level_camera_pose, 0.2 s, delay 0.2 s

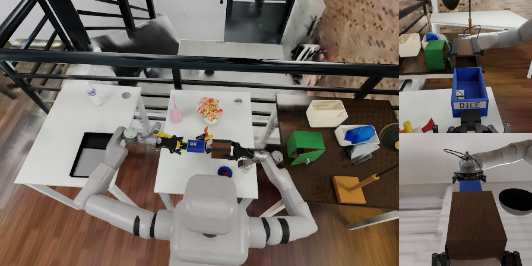R 132 968 497, -96 -26 8, -8 -1 -100, 60. L -75 961 513, 98 21 -8, -8 0 -100, 10. Camera 1279, 0 85 52, 100 0 0
R533742374404474508492499400060 L481740378598521492492500400010

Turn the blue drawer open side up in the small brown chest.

R533742374404475512492483402046 L481740378598520492492500400000
